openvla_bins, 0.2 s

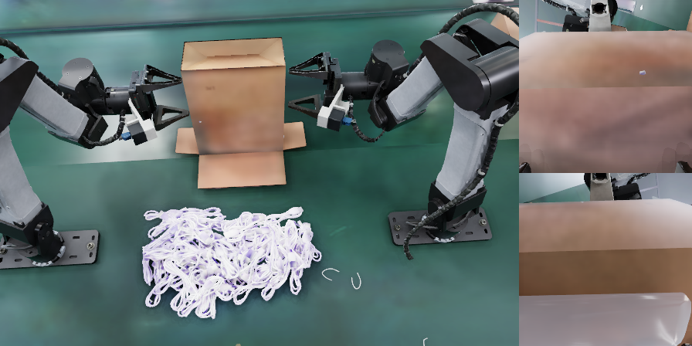R 72 -175 827, -100 3 2, -3 -62 -79, 86. L -164 -155 824, 100 -5 2, 2 61 79, 85. Camera 809, -2 -43 -90

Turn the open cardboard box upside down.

128 128 128 128 128 128 234 128 128 128 128 128 128 235
